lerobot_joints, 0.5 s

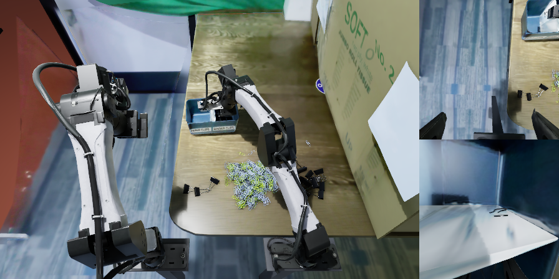R joints 22 153 147 -59 -5 -78, 557 12 64, 36 25 -90, 91 14 40, 32. L joints 13 76 99 -85 5 11, 267 280 321, 48 3 -88, 3 -100 -2, 92. Camera -149 42 866, 57 2 -82, 0 -100 -2
{"right_j1.pos": 22.1, "right_j2.pos": 152.8, "right_j3.pos": 146.8, "right_j4.pos": -59.3, "right_j5.pos": -5.1, "right_j6.pos": -77.8, "right_grip.pos": 34, "left_j1.pos": 13.4, "left_j2.pos": 76.1, "left_j3.pos": 98.8, "left_j4.pos": -85.2, "left_j5.pos": 5.4, "left_j6.pos": 11.0, "left_grip.pos": 100}

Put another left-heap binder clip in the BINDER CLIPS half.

{"right_j1.pos": 22.1, "right_j2.pos": 152.1, "right_j3.pos": 145.2, "right_j4.pos": -58.3, "right_j5.pos": -5.3, "right_j6.pos": -77.6, "right_grip.pos": 49, "left_j1.pos": 13.4, "left_j2.pos": 76.1, "left_j3.pos": 98.8, "left_j4.pos": -85.2, "left_j5.pos": 5.4, "left_j6.pos": 11.0, "left_grip.pos": 100}
